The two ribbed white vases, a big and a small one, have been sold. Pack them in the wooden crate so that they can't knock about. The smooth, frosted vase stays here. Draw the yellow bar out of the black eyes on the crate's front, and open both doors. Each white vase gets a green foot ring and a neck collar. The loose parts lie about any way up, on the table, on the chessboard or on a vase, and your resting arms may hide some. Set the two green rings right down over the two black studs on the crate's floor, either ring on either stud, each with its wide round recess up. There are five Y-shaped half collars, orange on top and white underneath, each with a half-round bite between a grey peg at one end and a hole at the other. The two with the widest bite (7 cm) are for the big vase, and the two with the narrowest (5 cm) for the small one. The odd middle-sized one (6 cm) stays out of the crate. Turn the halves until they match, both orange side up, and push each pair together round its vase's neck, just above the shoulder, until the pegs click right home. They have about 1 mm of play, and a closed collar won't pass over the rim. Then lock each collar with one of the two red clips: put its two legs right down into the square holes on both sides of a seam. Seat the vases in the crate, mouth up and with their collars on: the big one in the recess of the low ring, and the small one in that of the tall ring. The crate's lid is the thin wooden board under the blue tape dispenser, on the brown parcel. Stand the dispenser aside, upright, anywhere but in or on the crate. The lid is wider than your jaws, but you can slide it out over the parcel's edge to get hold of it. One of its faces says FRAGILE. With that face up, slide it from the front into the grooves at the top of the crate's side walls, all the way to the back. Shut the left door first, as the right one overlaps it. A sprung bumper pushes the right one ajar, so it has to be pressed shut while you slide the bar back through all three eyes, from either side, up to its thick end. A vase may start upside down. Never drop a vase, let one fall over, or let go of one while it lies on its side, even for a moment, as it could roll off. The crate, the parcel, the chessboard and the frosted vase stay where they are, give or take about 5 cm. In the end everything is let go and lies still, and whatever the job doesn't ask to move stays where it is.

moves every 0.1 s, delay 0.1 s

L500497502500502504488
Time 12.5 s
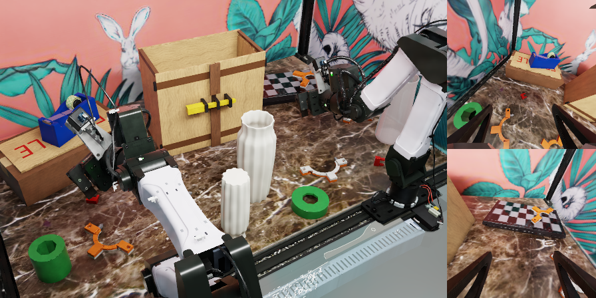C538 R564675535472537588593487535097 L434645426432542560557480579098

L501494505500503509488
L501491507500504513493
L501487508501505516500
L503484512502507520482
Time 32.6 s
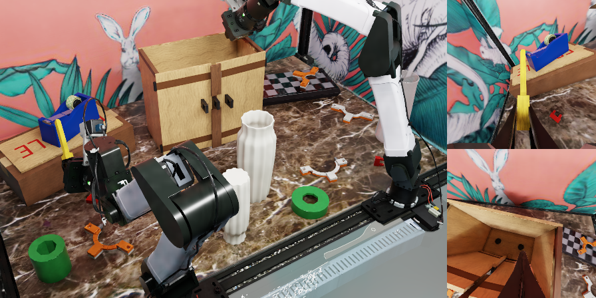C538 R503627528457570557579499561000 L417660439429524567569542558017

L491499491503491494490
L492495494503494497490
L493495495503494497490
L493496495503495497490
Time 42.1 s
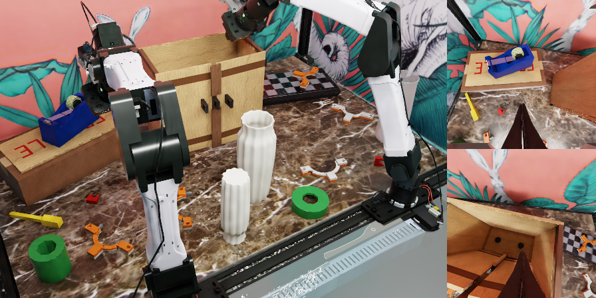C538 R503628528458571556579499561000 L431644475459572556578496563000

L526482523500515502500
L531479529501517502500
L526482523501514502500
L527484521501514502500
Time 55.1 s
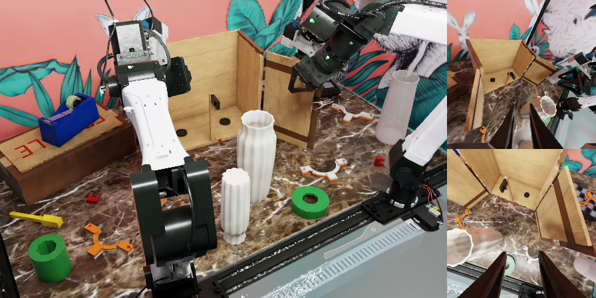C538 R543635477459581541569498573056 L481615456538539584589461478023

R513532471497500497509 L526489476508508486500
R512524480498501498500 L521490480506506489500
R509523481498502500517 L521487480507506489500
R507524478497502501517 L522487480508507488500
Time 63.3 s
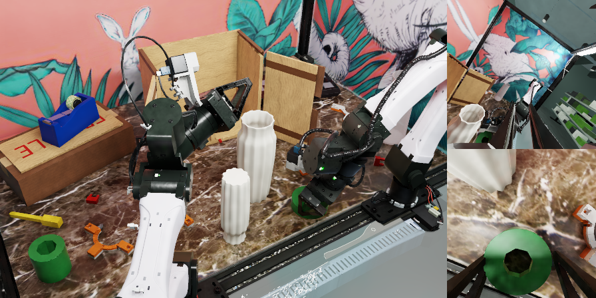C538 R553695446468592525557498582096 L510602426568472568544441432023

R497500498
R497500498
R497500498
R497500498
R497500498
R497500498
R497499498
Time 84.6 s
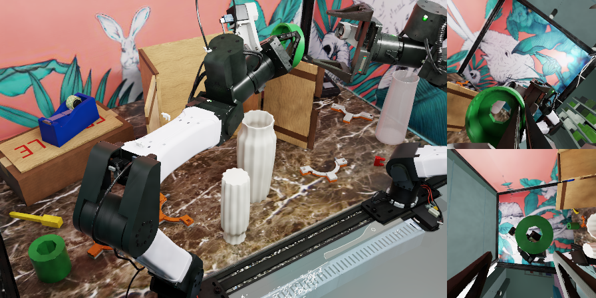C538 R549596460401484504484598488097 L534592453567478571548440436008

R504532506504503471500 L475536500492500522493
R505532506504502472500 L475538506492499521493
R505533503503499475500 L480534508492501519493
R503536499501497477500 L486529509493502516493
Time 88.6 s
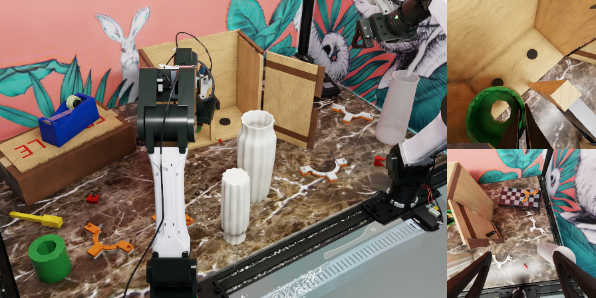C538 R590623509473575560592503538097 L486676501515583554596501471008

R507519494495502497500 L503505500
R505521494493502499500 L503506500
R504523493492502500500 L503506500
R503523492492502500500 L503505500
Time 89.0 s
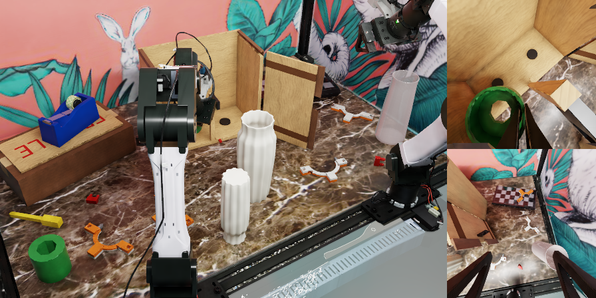C538 R593625510478575562593497537097 L486676501515583554596501471008

R502523492492502501500 L503506500
R501520491492502501500 L503506500
R500517492492501502500 L503505500
R499515492493501502500 L503505500
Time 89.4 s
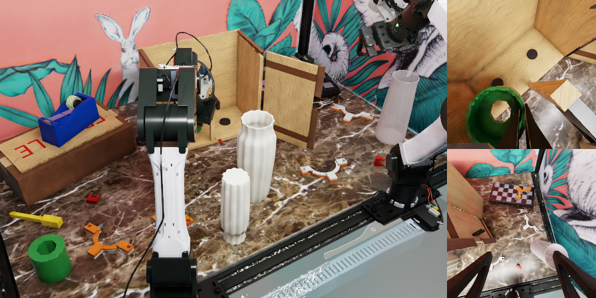C538 R594627510480576561593496535097 L486676501515583554596501471008

R498515491493501503500 L503505500
R498515491493501503500 L503505500
R498515491492501503500 L503506500
R498515491492501503500 L503505500
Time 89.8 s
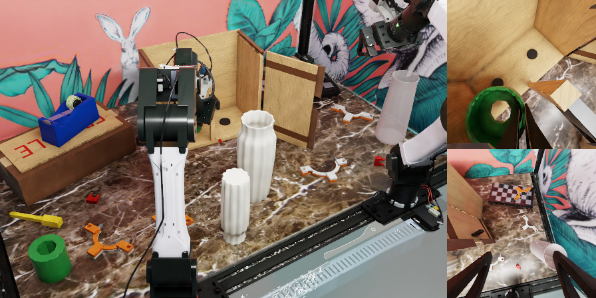C538 R594627510480576562594496535097 L486676501515583554596501471008

R498516491492501503500 L503504500
R498516491492501503500 L503502500
R498516491492501503500 L502502500
R498516491492501503500 L502502500
R498516491492501503500 L502502500
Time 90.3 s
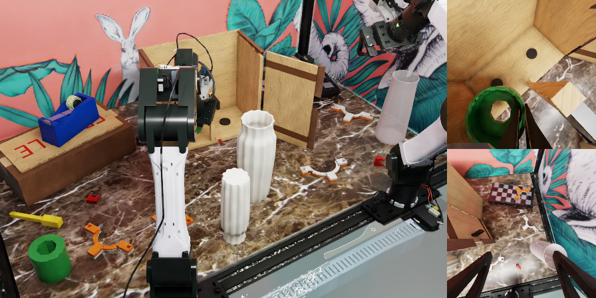C538 R594628510480576562594496535097 L486676501515583554596501470008

R497513491493500503500 L502503500
R497509492494500502500 L502503500
R497505494496500502500 L502502500
R498504495497500502500 L502502500
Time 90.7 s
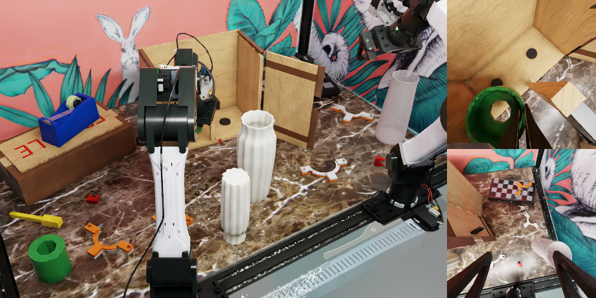C538 R594630509480579559594498535097 L486676501515583554596501470008

R498503496497500502500 L502502500
R498503496497500502500 L502502500
R498503496497500501500 L502503500
R498503496 L502502500
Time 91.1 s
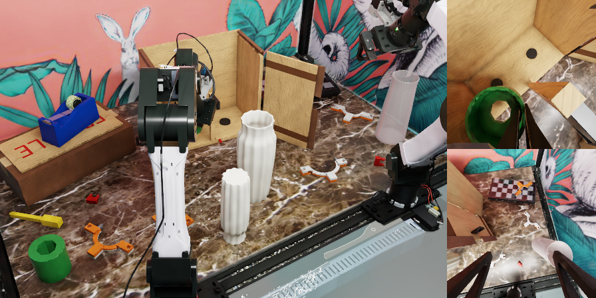C538 R594630508480579558594498535097 L486676501515583553596501470008

R498503496 L502502499
R498503497
R498503497
R499503497
R499503497
R499503497
R498503497
R498503497
R498502497
R499503497 L496501509501500499493
R499503497 L492502518503500498493
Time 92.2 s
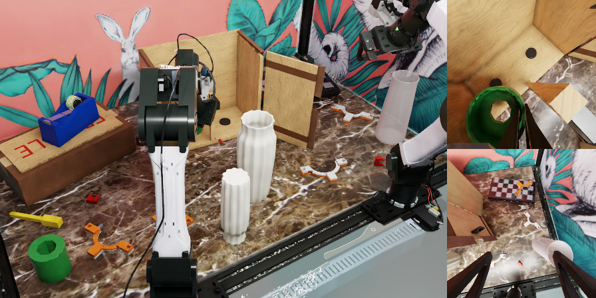C538 R594631508480579558594499535097 L486677501516583553595501470008

R498503497 L490505524504500498493
R498503497 L489507524504500498493
R498503497 L488507524505499498493
R499503497 L489505525505499498493
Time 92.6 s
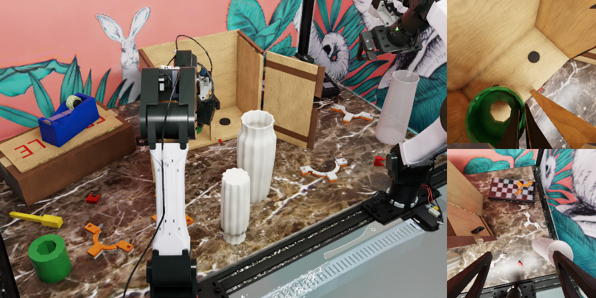C538 R594631508480579558594499535097 L485680506517583553595500469008

R498503497 L490505525505500499493
R499503497 L492504525505500499493
R498503497 L493502519504500499493
R499503497 L493502515504499499493
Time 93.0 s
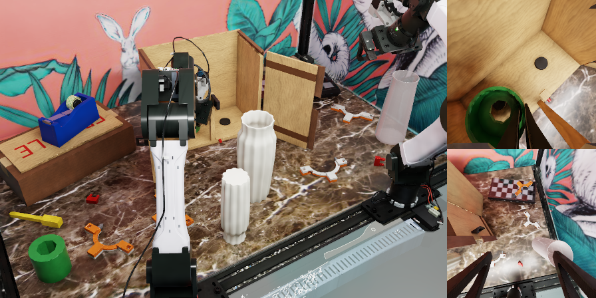C538 R594631508480579558594499535097 L484684512518582554595500469008

R498503497 L493503514504499500493
R499503497 L494502513503499499493
R498503497 L495503509
R498502497 L496503506
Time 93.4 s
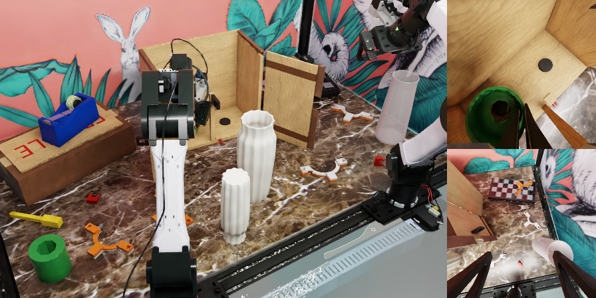C538 R594631508480579558594499535097 L483686514517582554595500469008

R498503497 L497504502501499499493
R499502497 L497506501
R499503497 L497507501
R499503497 L497508500
R499503497 L497508500
R498503497 L497508500
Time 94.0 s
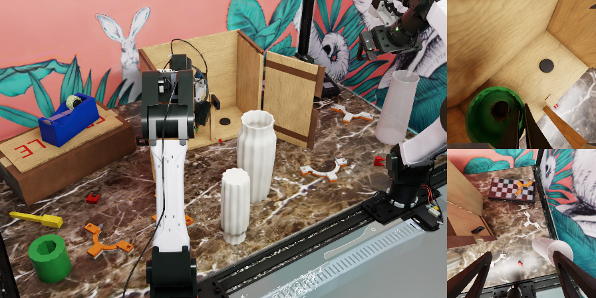C538 R594631508480579558594499534097 L482686514517582555595501469008

R498503497 L497507500
R498502497 L497507500
R499502497 L497507500
R499503497 L497507499
R499502497 L497507499
R498502497 L497507500
R498502497 L497507499
R498502497 L497507499
R498502497 L497507499
R498502497 L497507499
R499502498 L497507499
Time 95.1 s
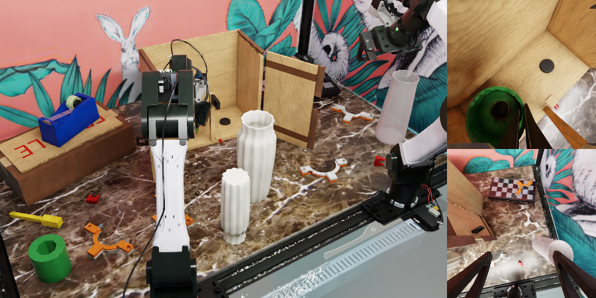C538 R594631508480579558594499534097 L482687515517582555595501469008

R499502498 L498506499
R499502498 L498504500
R499502498 L498504500
R499502498 L497504499
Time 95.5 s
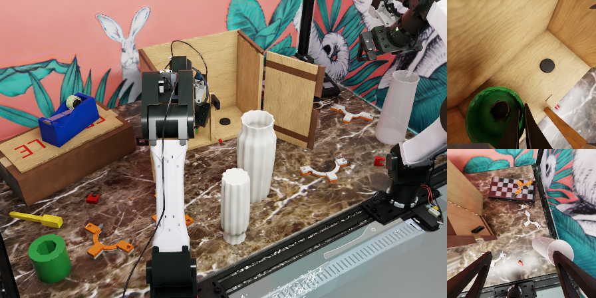C538 R594631508480579557594499534097 L482687515517582555595501469008

R499501498 L497504499
R499501498 L498504499
R499501498 L498504499
R499501498 L498504499
R498501499 L498504499
R498501499 L497504499
R498501499 L498504499
L497502500
L497502500
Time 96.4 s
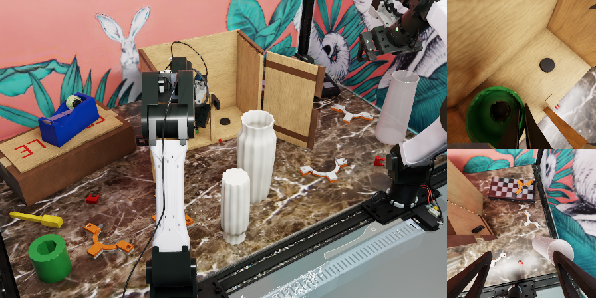C538 R594631508480579557594499534097 L483688514518582555595500469008

L497502500
L497502500
L497502500
L497502500
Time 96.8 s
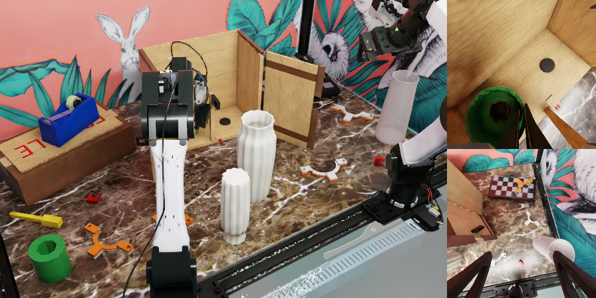C538 R594631508480580556594500534097 L483688514518581555595500469008

L498502500
L498502500
L499501500
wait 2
L498501500
L497501500499500500493
L496502500
L496502500
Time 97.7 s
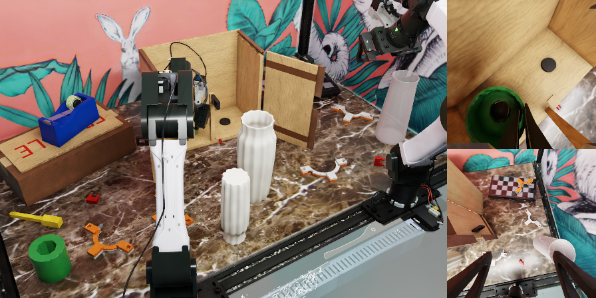C538 R594631508480580556594500534097 L482689514518582555595500469008

L497500500
L498498500
L499498500
L499498500
L499498500
L499498500
L499498500
L499498500
L499498500
L500498500
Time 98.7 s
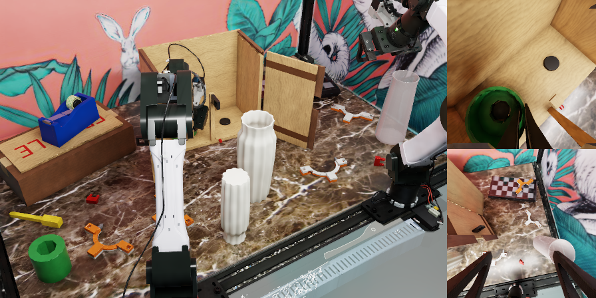C538 R594631508480580556594500534097 L481689514518582555595500470008

L500498500
L500498501
L500497501
L500497501
L500497501
L500497501
L500497502
L500497502
L500497502
L500497502
L500497502
L500497501
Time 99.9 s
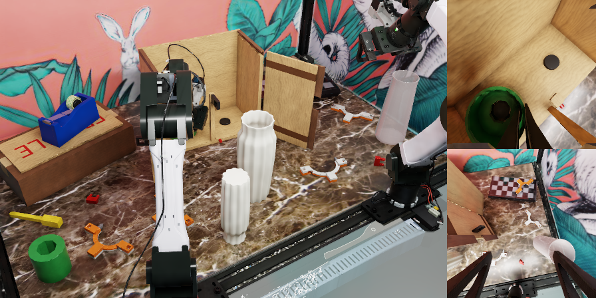C538 R594631508480580556594500534097 L481689514518582554595500469008

L501498501
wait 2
L500500501
hold
L500502501
L500503501
L500505501
L500506501
L500507501
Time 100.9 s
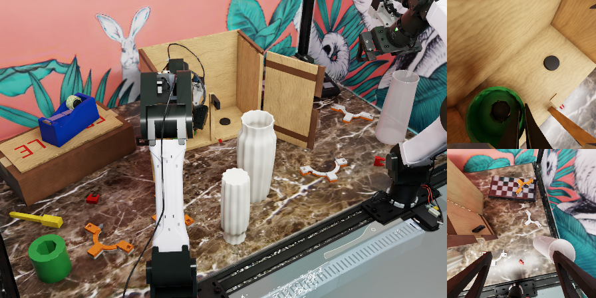C538 R594631508480580556594500534097 L481689514518582554595500469008

L500508500
L500502500
L500498500
L500502500
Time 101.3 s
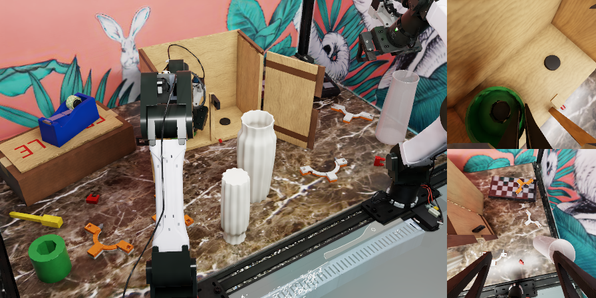C538 R594631508480580556594500534097 L481690514518582554595500469008

L500505500
L500505500
L500505500
L500505499
L501505499
L500506499
L500506498
L500506498
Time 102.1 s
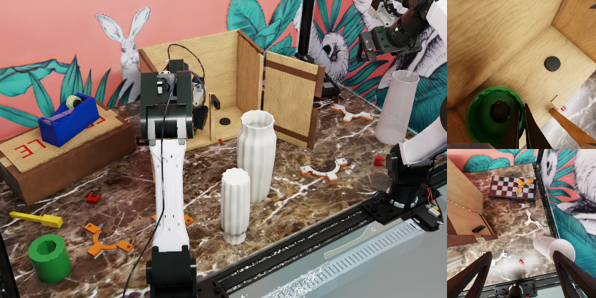C538 R594631508480580556594500534097 L481690515518582555595500469008

L501506498
L501506498
L500506498
L500506498
L501506498
L501506498
L500506498
L500498498
L501491499
L501488498
L501485498
L501483498
L501481497
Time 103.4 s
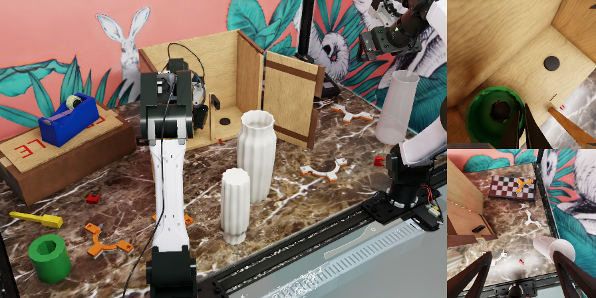C538 R594631508480580556594500534097 L481689514518583554595500469008

L500479499
L500477501
L500479502503500500493
L501483501
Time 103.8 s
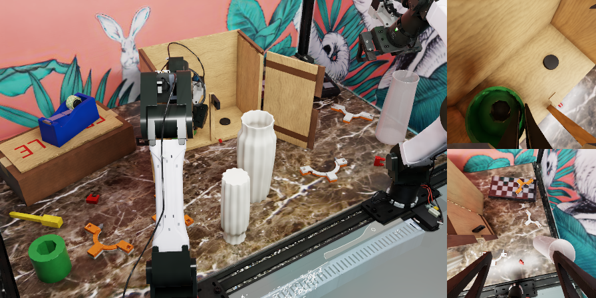C538 R594631508480580556594500534097 L481688514518583553595499469008

L501486500
L501486500
L501486500
L500486500
L501486500
L501486500
L500486500
L500486500
L501486500
L501486500
L501486500
L500486500
L500486500
L500487500
L501488500
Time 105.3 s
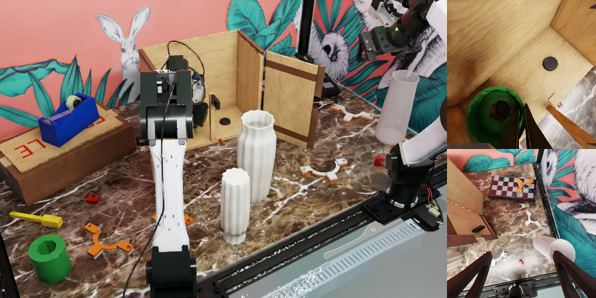C538 R594631508480580556594500534097 L481687514518583553595499469008

L501489500
L500490499
L501493499
L501494499
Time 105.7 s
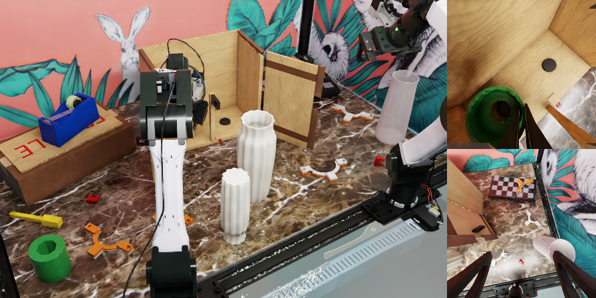C538 R594631508480580556594500534097 L481686514518582554595500469008

L501495499
L501495499
L500495499
L501495499
L501496499
L501497499
L501497499
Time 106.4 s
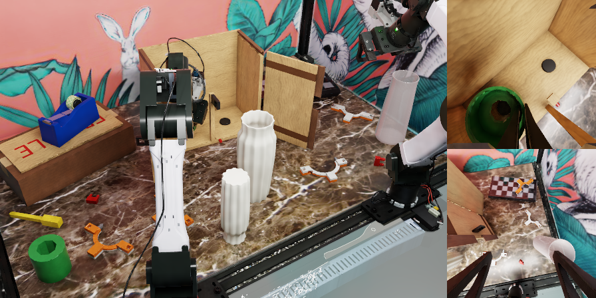C538 R594631508480580556594500534097 L481685515518582554595500469008

L501497499
L500497499
L501498499
L501498499
L501498499
L501498499
L500498499
L500498499
L501499499
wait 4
L501505499
L500510499
L500513500
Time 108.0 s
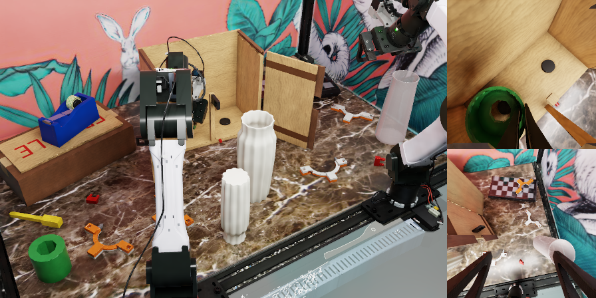C538 R594631508480580556594500534097 L481685514518582555595500469008

L500513501
L500513503500500500493
L500512503
L500511502
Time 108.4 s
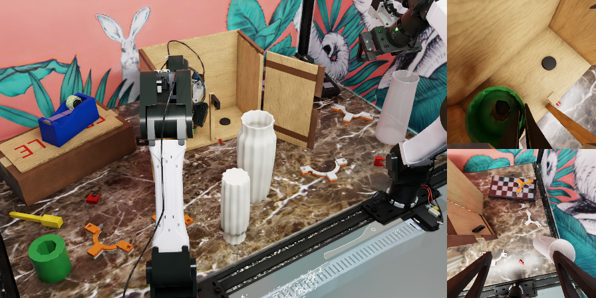C538 R594631508480580556594500534097 L481687514518582554595500469008

L500513502
L500510502
L500507502
L500506502
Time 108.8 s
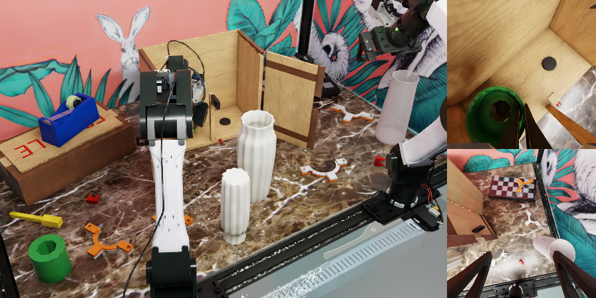C538 R594631508479580556594500534097 L481687514518582554595500469008

L500506502
L500506502
L500506502
L500506502
L500506502
L500506502
L500506502
L500506502
L500507500
L500506500
L500504499
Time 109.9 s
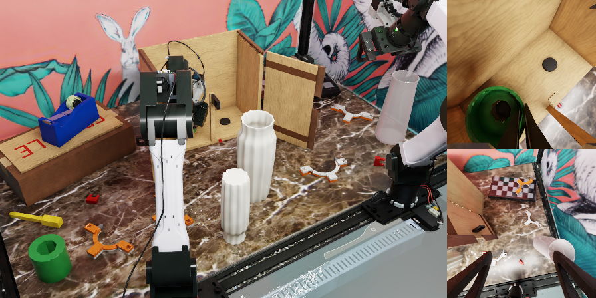C538 R594631508479580556594500534097 L481687514518582554595500469008

L500504499
L500504499
L500504499
L500504499
L500504499
L500504499
L500504499
L500503499
L500502500
hold
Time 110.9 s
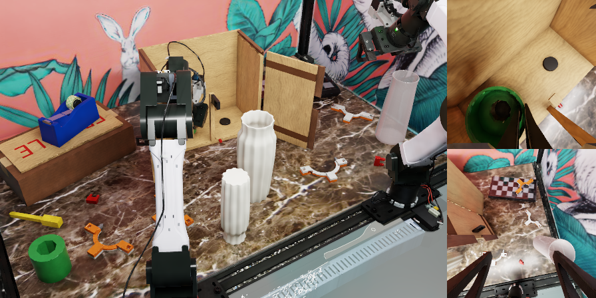C538 R594631508479580556594500534097 L481688514518582554595500469008

hold
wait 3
L500501500502500500493
L500502501
L500504500
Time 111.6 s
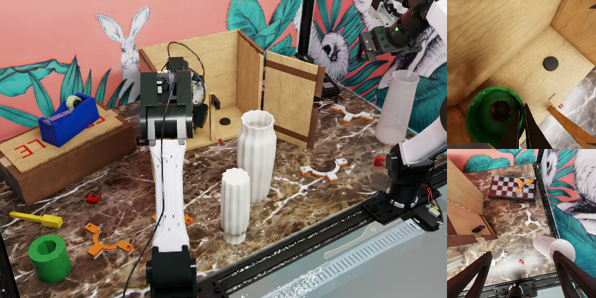C538 R594631508479580556594500534097 L481688514518582554595500469008

L500504499
L500506498
L500507498
L500508497
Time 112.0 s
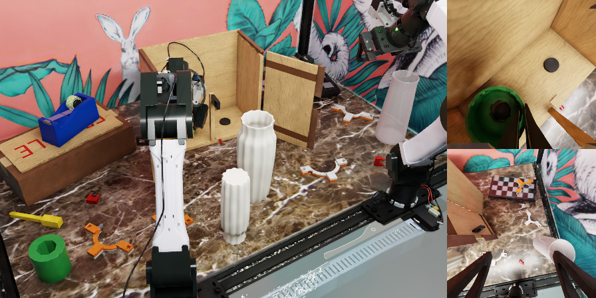C538 R594631508479580556594500534097 L481688515518581555595500469008

L500509497
L502504501500500501493
L503497506502500501493
L504491502
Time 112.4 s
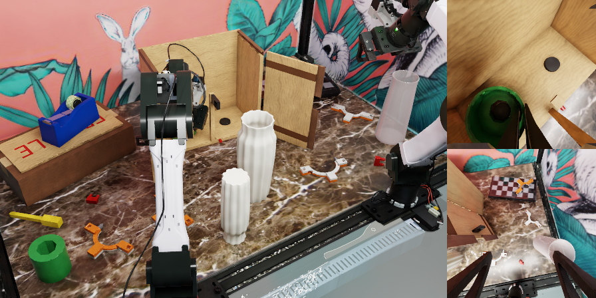C538 R594631508479580556594500534097 L481689515518581555595500469008

L504485499504500501493
L501484497504500501493
L497483496504500501493
L496489497502500500493
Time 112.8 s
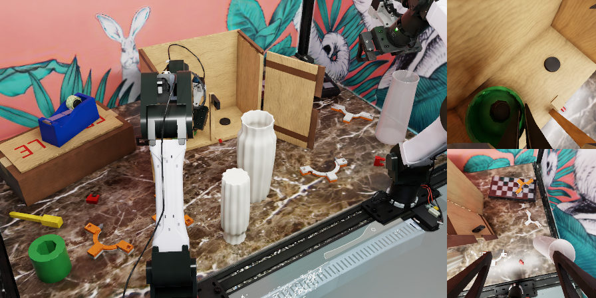C538 R594631508479580556594500534097 L481690515518581556595501469008

L496496499499500500493
L499497500
L500498501498500500493
L503499502499499500493
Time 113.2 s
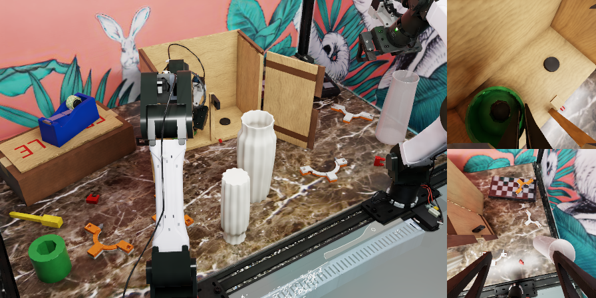C538 R594631508479580556594500534097 L481689515518581556595500469008

L507501501
L504494498501499500493
L501485497503499500493
L500491496
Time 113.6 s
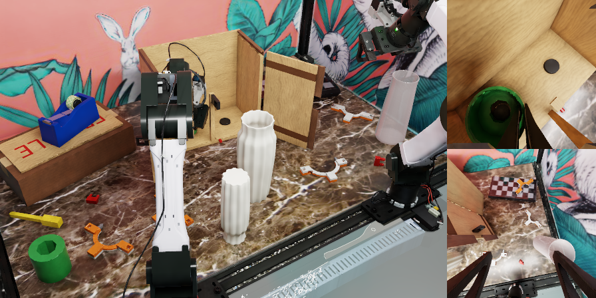C538 R594631508479580556594500534097 L481689516518581556595500469008

L500497496501499500493
L500489497
L500483497
L499488497
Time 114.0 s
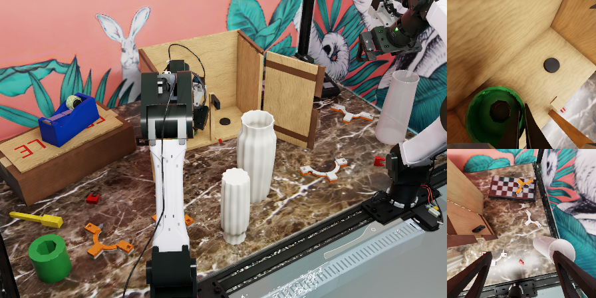C538 R594631508479580556594500534097 L481690515518581556595500469008

L498492497
L498495496500499501493
L498498496
L498501496499500501493
L497503496
L497506496
L498507496
L499506496
L499506496
L498506496
L498506496
L499506496
L499506496
L498506496
L499506496
L499506496
L499506496
L499506496
L499506496
L499506495
L499506495
L499506494497500500493
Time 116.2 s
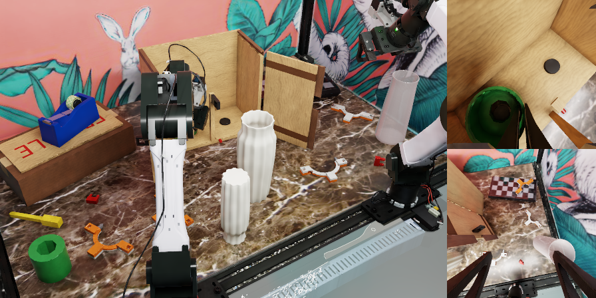C538 R594631508479580556594500534097 L481690516518580557595501469008

L499506494496500500493
L499506494496500500493
L500499497498500500493
L501491500500500500493
L501486501
L501481502501500500493
L500480498500500500493
L499478497499500500493
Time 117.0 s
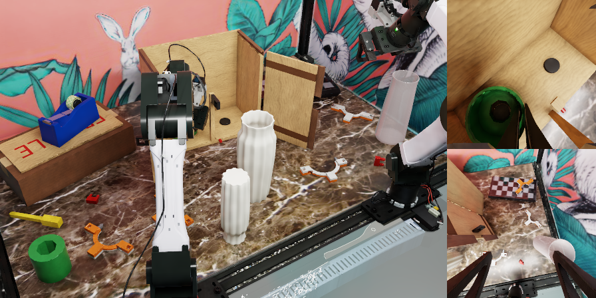C538 R594631508479580556594500534097 L481690515518581556595501469008

L499478496
L499476496
L498473499
L498476499500500500493
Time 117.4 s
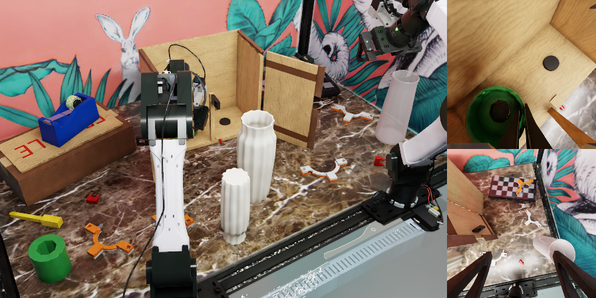C538 R594631508479580556594500534097 L481690514518582554595500469008

L498478501
L499478502
L499479502
L499479503
